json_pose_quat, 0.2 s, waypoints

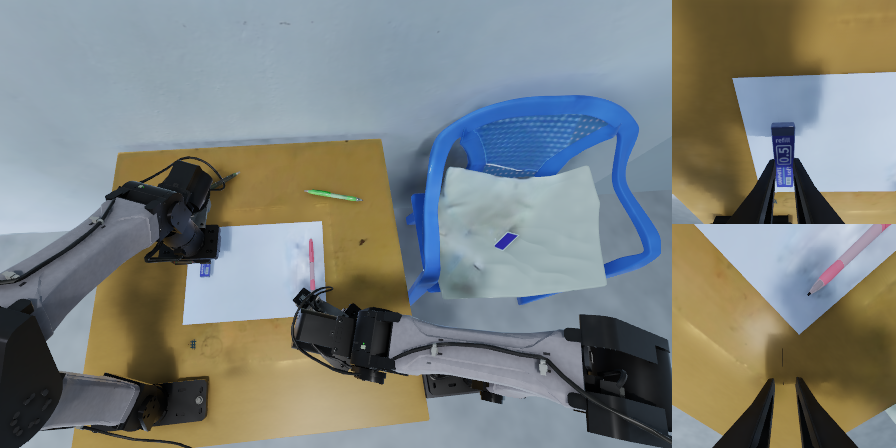R 92 -45 39, 14 12 -98, 72 -70 1, 24. L 270 218 45, -1 1 -100, -4 -100 -1, 19. Camera 59 -4 729, 36 -8 -93, -9 -99 5
{"right": {"position": [0.092, -0.045, 0.039], "rotation": [0.030, -0.917, -0.389, -0.087], "gripper": 0.024}, "left": {"position": [0.270, 0.218, 0.045], "rotation": [0.004, -1.000, 0.021, 0.004], "gripper": 0.019}}

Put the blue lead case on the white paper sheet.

{"right": {"position": [0.093, -0.045, 0.041], "rotation": [0.031, -0.917, -0.388, -0.089]}, "left": {"position": [0.272, 0.218, 0.044], "rotation": [0.005, -1.000, 0.022, 0.005], "gripper": 0.006}}
